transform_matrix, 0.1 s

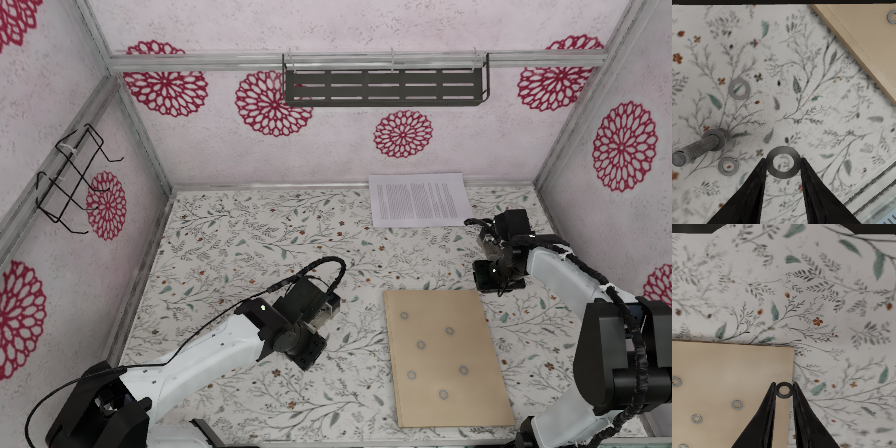R 354 -286 78, 29 6 -96, 6 -100 -5, 18. L 207 114 84, 25 -23 -94, -68 -74 0, 36. Camera -123 56 882, 64 0 -77, -1 -100 -1
right matrix: 0.956 0.056 0.287 0.354 0.041 -0.997 0.060 -0.286 0.289 -0.046 -0.956 0.078; gripper: 0.018
left matrix: 0.694 -0.676 0.246 0.207 -0.636 -0.737 -0.230 0.114 0.337 0.003 -0.942 0.084; gripper: 0.036

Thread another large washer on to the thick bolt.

right matrix: 0.935 -0.186 0.303 0.344 -0.181 -0.982 -0.045 -0.372 0.306 -0.013 -0.952 0.100; gripper: 0.012
left matrix: 0.824 -0.464 0.325 0.263 -0.433 -0.886 -0.168 0.169 0.366 -0.003 -0.931 0.117; gripper: 0.029
